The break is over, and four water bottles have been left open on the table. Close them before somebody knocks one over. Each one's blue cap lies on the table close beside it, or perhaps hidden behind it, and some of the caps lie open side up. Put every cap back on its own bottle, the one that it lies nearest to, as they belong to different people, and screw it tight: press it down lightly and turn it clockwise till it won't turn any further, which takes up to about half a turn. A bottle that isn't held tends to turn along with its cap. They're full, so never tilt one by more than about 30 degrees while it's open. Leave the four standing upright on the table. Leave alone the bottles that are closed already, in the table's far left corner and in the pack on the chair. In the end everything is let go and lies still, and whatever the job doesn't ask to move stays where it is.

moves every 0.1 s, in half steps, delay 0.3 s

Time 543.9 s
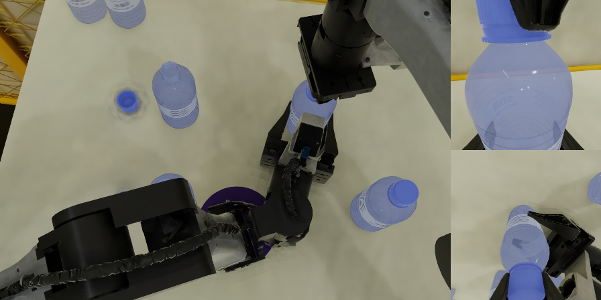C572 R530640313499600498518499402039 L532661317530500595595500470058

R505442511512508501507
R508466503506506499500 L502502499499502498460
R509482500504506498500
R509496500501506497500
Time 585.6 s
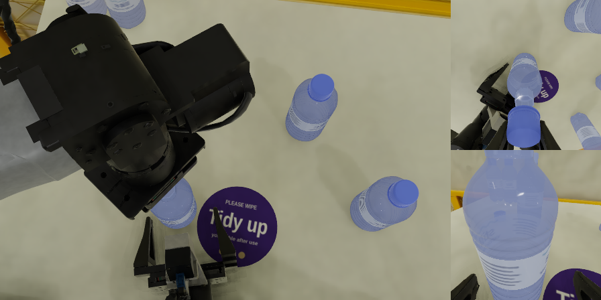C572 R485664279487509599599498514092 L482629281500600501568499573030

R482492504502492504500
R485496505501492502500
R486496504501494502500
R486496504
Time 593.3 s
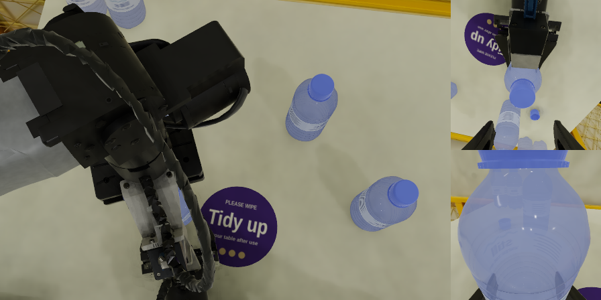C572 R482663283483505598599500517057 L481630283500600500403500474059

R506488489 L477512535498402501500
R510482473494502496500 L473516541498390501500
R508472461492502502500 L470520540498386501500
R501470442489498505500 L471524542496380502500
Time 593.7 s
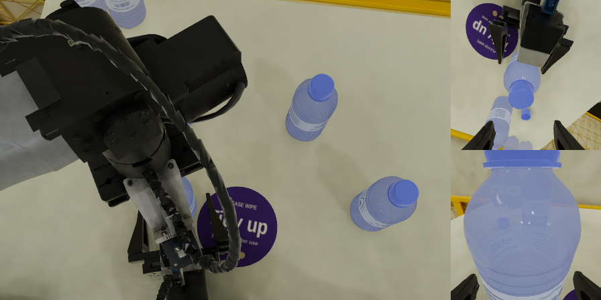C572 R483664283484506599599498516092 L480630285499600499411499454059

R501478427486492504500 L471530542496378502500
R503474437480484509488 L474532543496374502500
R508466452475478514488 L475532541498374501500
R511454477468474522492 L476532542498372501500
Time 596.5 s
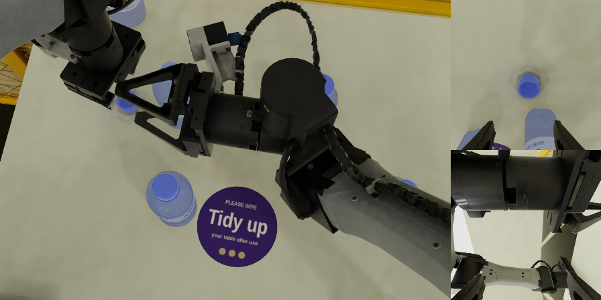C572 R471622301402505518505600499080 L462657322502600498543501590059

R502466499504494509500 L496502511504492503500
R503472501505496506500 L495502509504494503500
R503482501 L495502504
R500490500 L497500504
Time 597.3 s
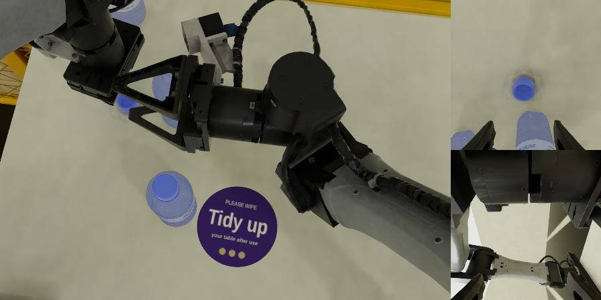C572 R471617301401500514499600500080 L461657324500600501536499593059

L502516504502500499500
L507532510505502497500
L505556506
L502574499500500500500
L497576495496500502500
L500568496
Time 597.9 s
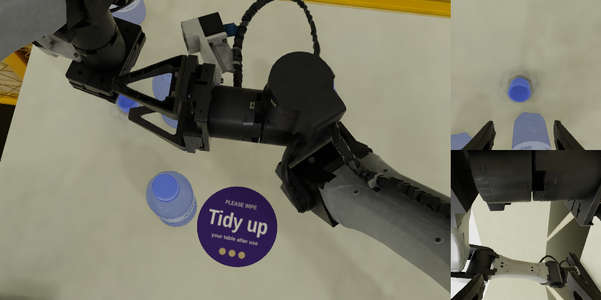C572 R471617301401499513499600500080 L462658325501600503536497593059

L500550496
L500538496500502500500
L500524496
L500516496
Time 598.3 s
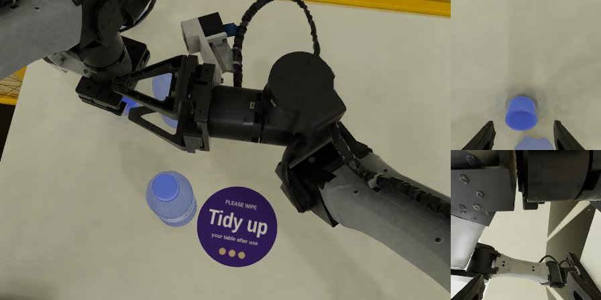C572 R471617301401499513499600500080 L462669325500600501536499593059

L497512493
L496510491
L495510489
L495510489
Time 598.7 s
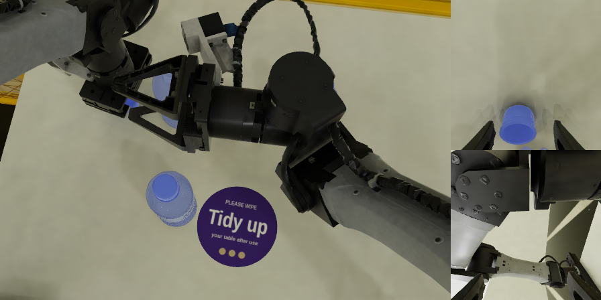C572 R471617301401499513499600500080 L462672325501600502536498593059

L495508489
L497504495
L500502496498500501460
L502500499500500500460
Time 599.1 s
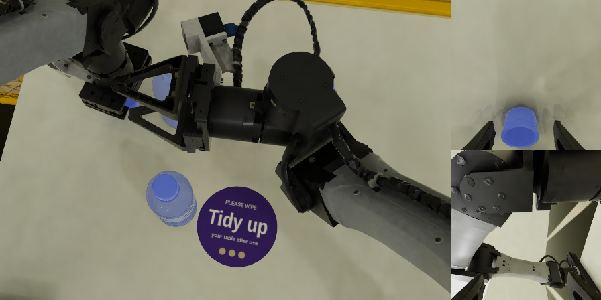C572 R471617301401499513499600500080 L462673325500600502536498593059

L502500499500500500460
L502500499500500500470
L502500499500500500470
L502500499500500500470
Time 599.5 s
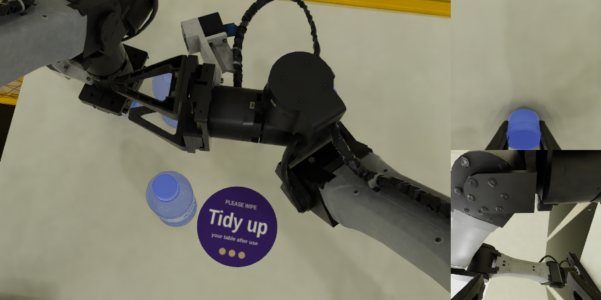C572 R471617301401499513499600500080 L461673324500600501536499593030

L497488493496500502490
L494476487495500503490
L499452503500504500490
L506428522510506498490
L507402530534522493490
L501384526553534491490
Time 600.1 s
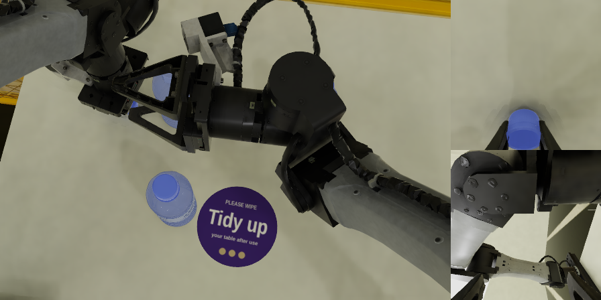C572 R471617301401499513499600500080 L461673323499600499536501593030

L492366511574548488490
L490360511589558487490
L490364511600566491490
L493364514608570494490
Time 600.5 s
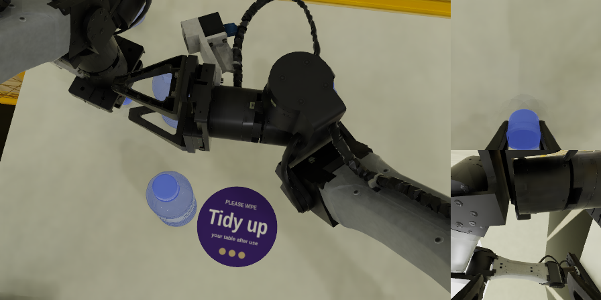C572 R471617301401499513499600500080 L460663324501599511545489589030

L500364513615574499490
L502358510622574505490
L512358503626574514490
L520356495629572521490
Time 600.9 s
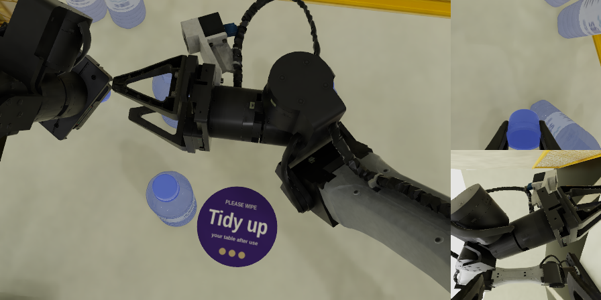C572 R471617301401500513500600500080 L455648318515587547567456559030

L529358486629568530490
L532360478630564536490
L535366470626558538490
L534372464622550540490
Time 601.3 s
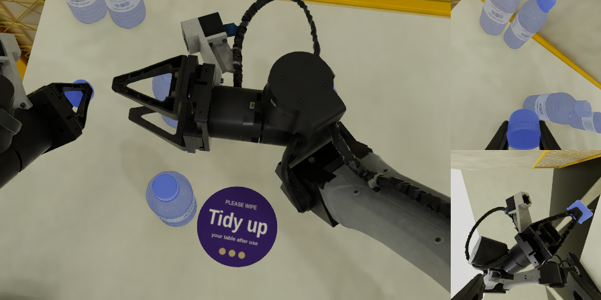C572 R471617301401500513500600500080 L453638313533556576583445504030

L530386466607540536490
L527398468593532529490
L518410478569522516490
L515422484549516506490
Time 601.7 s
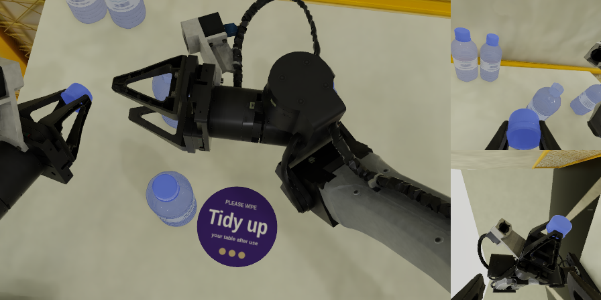C572 R471617301401500513500600500080 L456629308548525584587473458030

L511430490534510497490
L509440491528508494490
L507444492523508492490
L507446492522506490490
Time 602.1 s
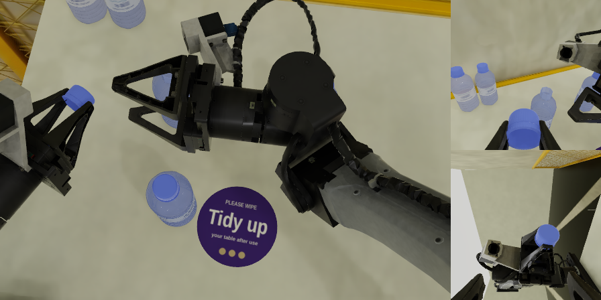C572 R471617301401500513500600500080 L458625306554511583584496446030

L506454493518506492490
L503466496513504494490
L502482499507502497490
L500492500
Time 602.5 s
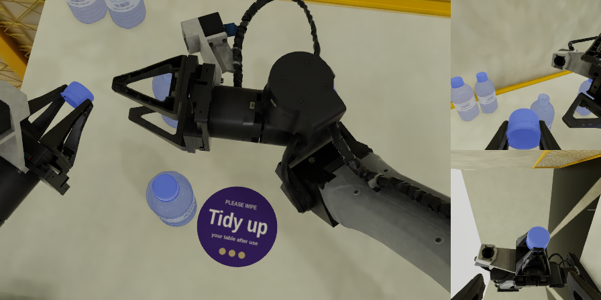C572 R471617301401500513500600500080 L459621305556505582583499444030

hold
hold
L498504501
L498504501
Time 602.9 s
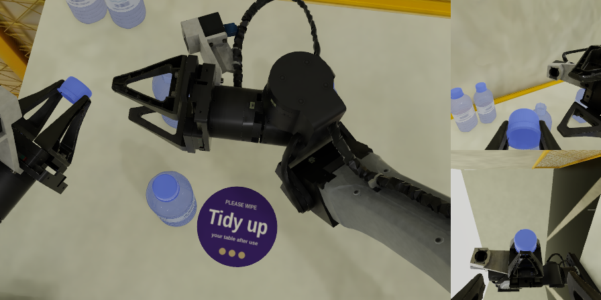C572 R471617301401500513500600500080 L459617305558499582582500442030

L498504501
L499504503
L498504501
L498504501
hold
L500504500
R486500507 L502504499
R472502515497502499500 L500504500
R455500521
R440512524
R434532520493502494500
R438542518490502493500
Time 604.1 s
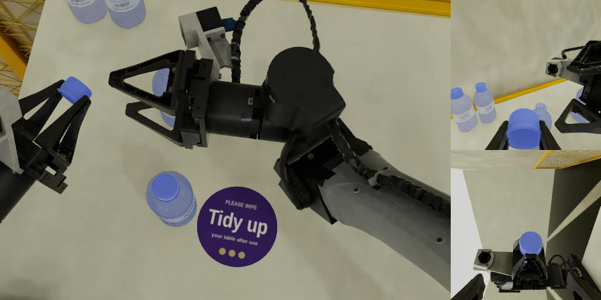C572 R470614302401498514498600502080 L459617305558500582582500442030

R450540517490502493500
R463534515493502494500
R475532514494502496500
R484534512494502496500
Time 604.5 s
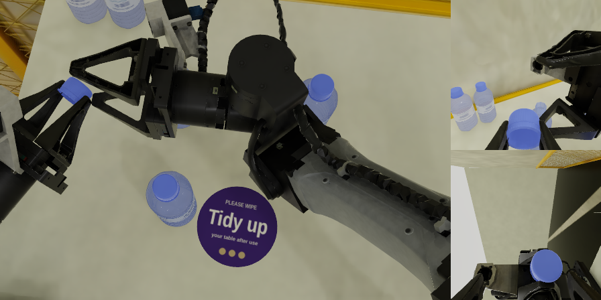C572 R461612303401497513497600503080 L459617305558500582582500442030

R489536510494502496500
R488534508494502496500
R488532508494502496500
R490528507496502495500
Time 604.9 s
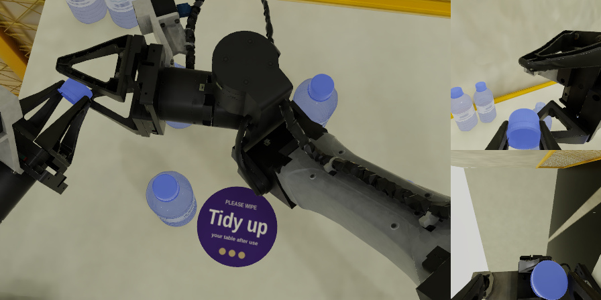C572 R458612304401497513498600502080 L459617305558500582582500442030

R495514504497500499460
R499502503500500500460
R500498500500500500460
R500498500500500500460
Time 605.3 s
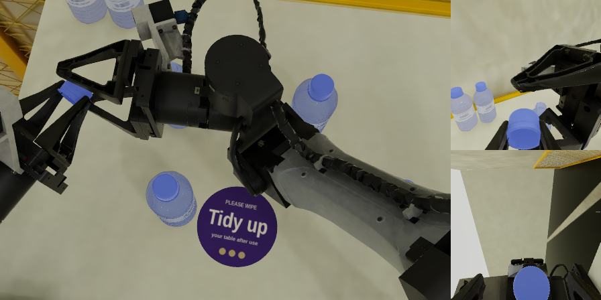C572 R457617305401500514500600500071 L459617305558500582582500442030

R500496500501500502467
R502496499501500502470
R502496499501500502470
R502496499501500502470
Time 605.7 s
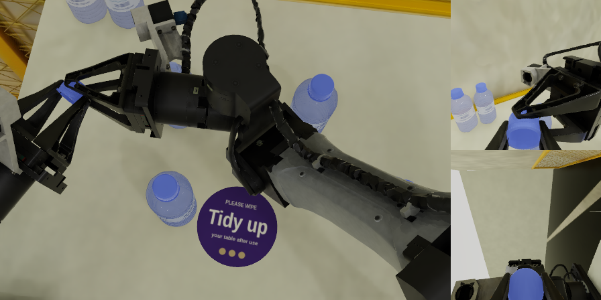C572 R457617305401500514500600499030 L459617305558499582582500442030

L500502500498500501518
R500496500 L500502500498500501518
L500502500498500501517
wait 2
L501496502
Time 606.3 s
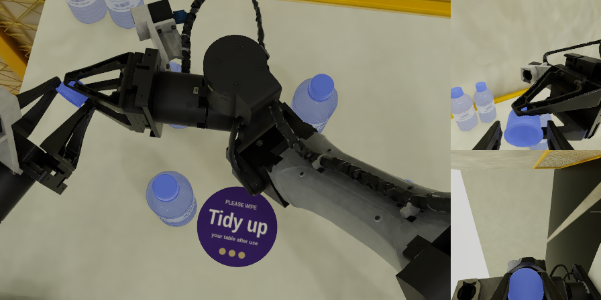C572 R457616305401499514499600500030 L459617305558500582582500442046

R500504500 L501494502
R500504500 L500500500500500500500
R500504500 L500506500496500502500
R501508502502500495490 L493518490493500503500
R501514502506502493490 L486528480488500508500
R511518504517504485490 L471526463487498501500
R519522507530506479490 L461520450489496496500
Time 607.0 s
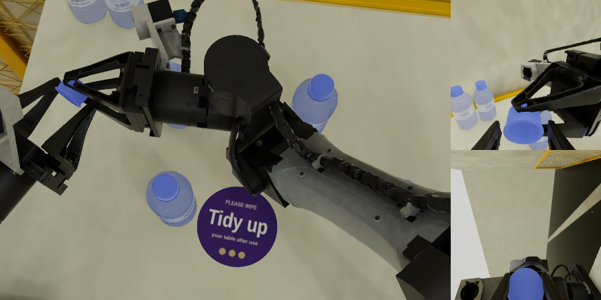C572 R457616305401499514499600500030 L459618305558501582582500442047

R530524508542508472490 L462524462472492487526
R541520507550510465490 L470532483454488482526
R553514508559510461490 L486542507431482479514
R561512511564512457490 L489522514425478471500
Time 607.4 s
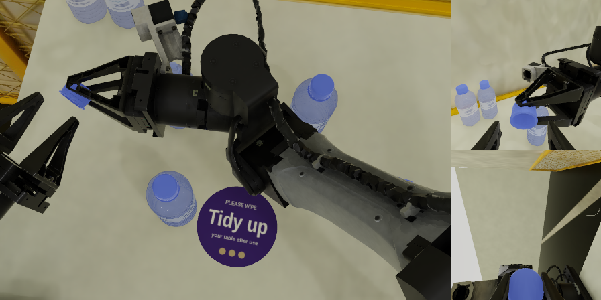C572 R457620305401504515505600507030 L454615298557497582582497443053

R563518512566512452490 L494512525420468467500
R565528511566512447490 L493518532416462467500
R565532511567510444490 L498524534414454467500
R568532512565510441490 L499524536413450470500
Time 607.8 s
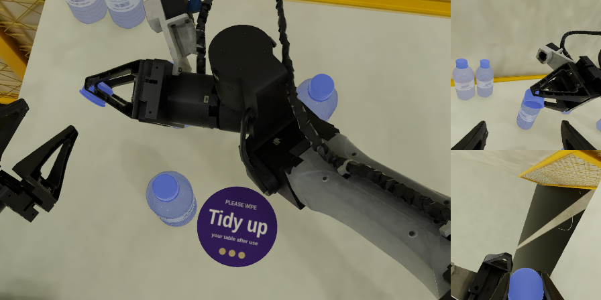C572 R463621307404515522522592532030 L453616298553515584583473452073

R570530513564510439490 L501524535414444476500
R570526513564510439490 L501522535416442480500
R570524513561510438490 L501522530415438484500
R570524513560510439490 L498526525415436489500
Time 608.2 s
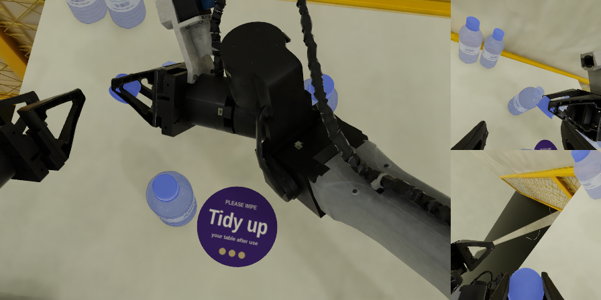C572 R470624310411529534544570556030 L455617304541544580584447486073

R565524511556508441490 L496524520417436493500
R562522509552506442490 L493524519416436495500
R551518505543504451490 L497526512415438498500
R545514501536502459490 L498528505416442500500
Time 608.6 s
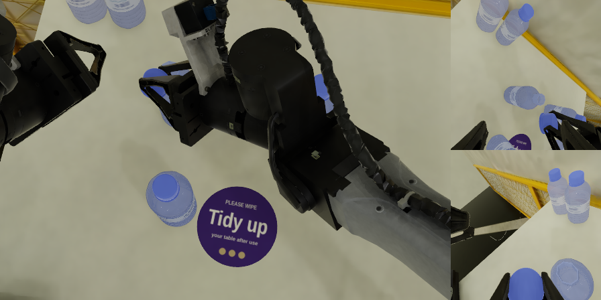C572 R479627313422539549562537569030 L460617312526572565577444531073

R531508496524500471490 L498526501421446502500
R521502492514500482490 L496526497424448503500
R513498490508498489490 L498524501435456504500
R509498487504498494490 L500522504446464503500
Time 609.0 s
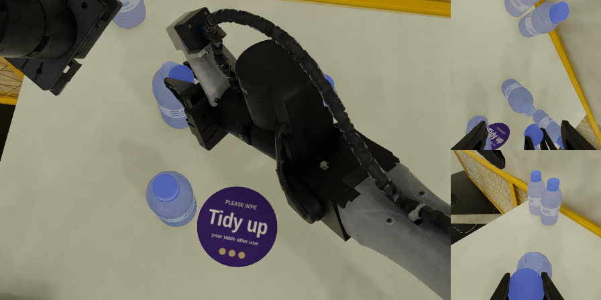C572 R485630316433544559569508572030 L464617321515590541560459568073

R508498483 L491522486460476503500
R508496483 L484520475469486505500
R505496487 L479518464477492507500
R503498492 L483514473484494508500
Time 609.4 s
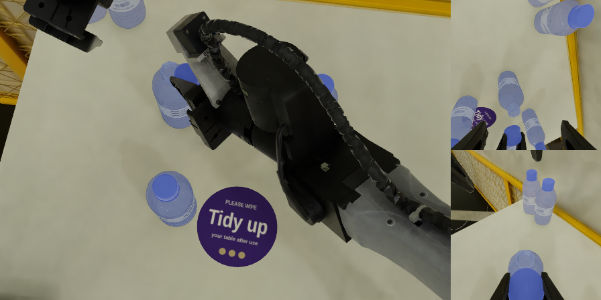C572 R487630316435545562570502572030 L468617329512597522544475586073

R501504497 L487512482487496506500
R501506497 L486512484489496505500
L488510488491496504500
L492510493494498505500
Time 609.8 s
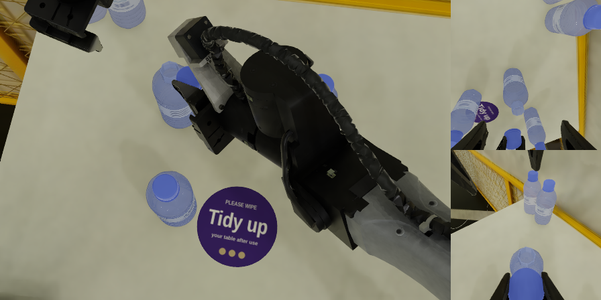C572 R488629315435545562569501572030 L467618327511598515541482589073

L496508495495500504500
L499508498
L501506502
hold
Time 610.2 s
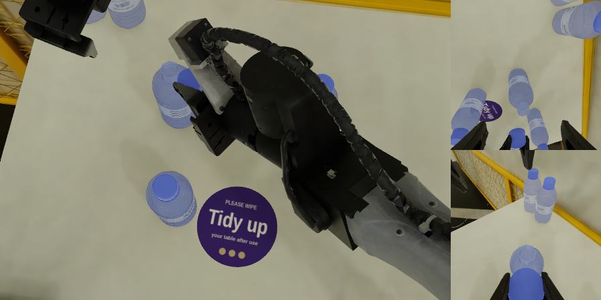C572 R488630314435545561569500572030 L466618325509599512540485591073

hold
hold
R488496512
R478492524
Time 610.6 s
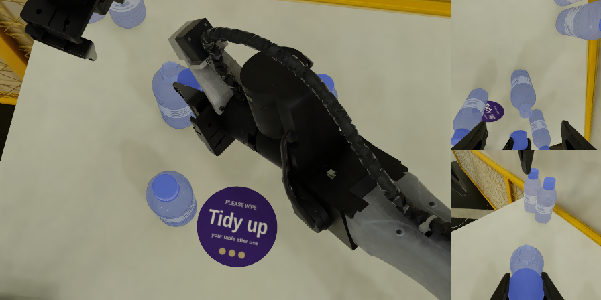C572 R488630314435545561569500572030 L465619325508599511540487591073

R466494536
R456498547
R462512542
R468518535
R481518525
R485512520503502501490
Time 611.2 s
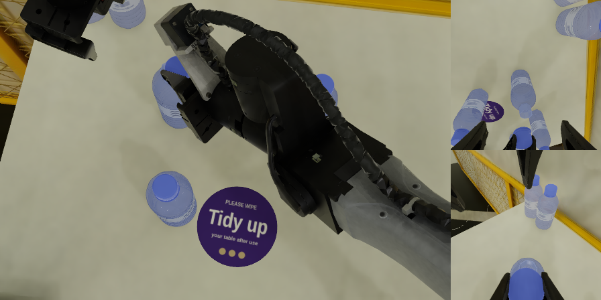C572 R483628319435545561568500573030 L465619325508599511540487591073

R488512517
R490512516
R491524513
R493534512
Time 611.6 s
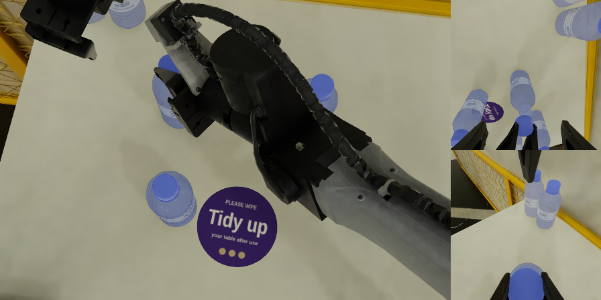C572 R481631321435546561568500573030 L465619325508599511540487591073

R495544509
R496548506497500499490
R496536506
R496526506
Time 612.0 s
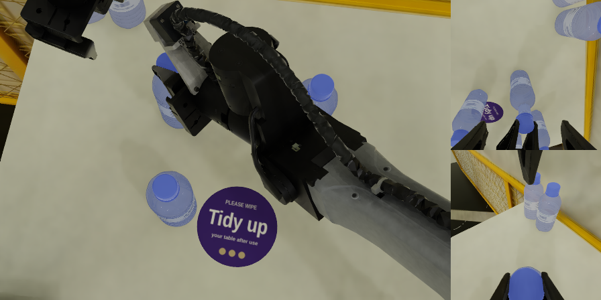C572 R481632321435544562569500573030 L465619325508599511540487591073

R496518506
R496518506
R496518506
R496516506
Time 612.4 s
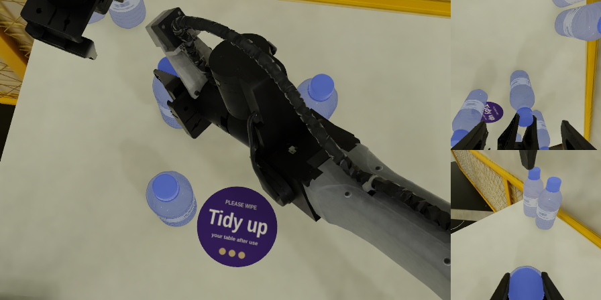C572 R481635322435545562569500572030 L465619325508599511540487591073

R496516506
R496518506
R496514506
R497506504
R499506503
R499504503
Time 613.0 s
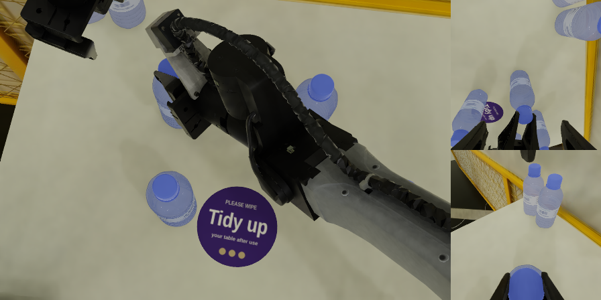C572 R481636322435545562569500572030 L465619325508599511540487591073

R501504502
R500504500
R499506498
R499506498
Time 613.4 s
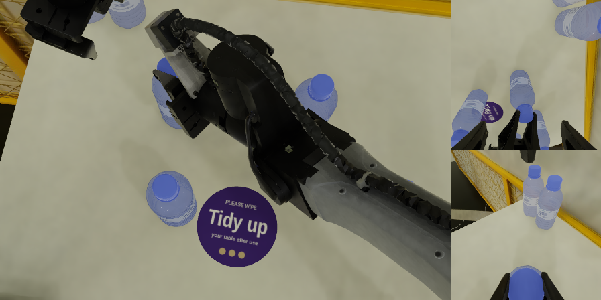C572 R480636322435545562569500572030 L465619325508599511540487591073

R502506499
R502506499
R501506497
R501504497
R501506497497500499530
R501506497497500499530
R501504497497500499526
R501488502
R500478504506502504500
R497478504507502506500
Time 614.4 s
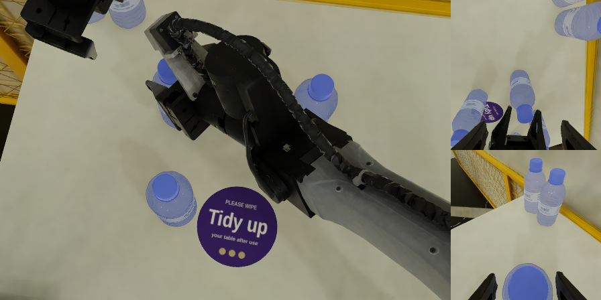C572 R480639322436548560568501573058 L465619325508599511540487591073

R498478505507502506500
R493458512514502511534
R489440519521502517534
R502470504524502522519
R515504491525502526500
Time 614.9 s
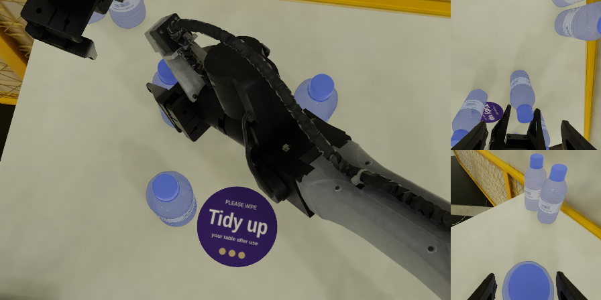C572 R480639322436548560568501573066 L465619325508599511540487591073

R525530477525502526500
R521524479527500529500
R514516491531500532500 L500500500500498500500
R513526494531500532500
